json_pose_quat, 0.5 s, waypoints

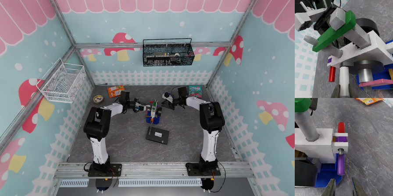R 448 -85 84, 16 86 -49, 98 -19 0, 24. L 412 53 119, 19 -91 -36, -70 13 -71, 12. Camera -125 46 876, 63 -1 -78, -1 -100 0
{"right": {"position": [0.448, -0.085, 0.084], "rotation": [0.320, -0.664, -0.552, -0.390], "gripper": 0.024}, "left": {"position": [0.412, 0.053, 0.119], "rotation": [0.142, 0.365, -0.738, 0.549], "gripper": 0.012}}

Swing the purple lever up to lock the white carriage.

{"right": {"position": [0.448, -0.083, 0.081], "rotation": [0.319, -0.665, -0.551, -0.391]}, "left": {"position": [0.414, 0.053, 0.118], "rotation": [0.142, 0.365, -0.739, 0.549], "gripper": 0.000}}
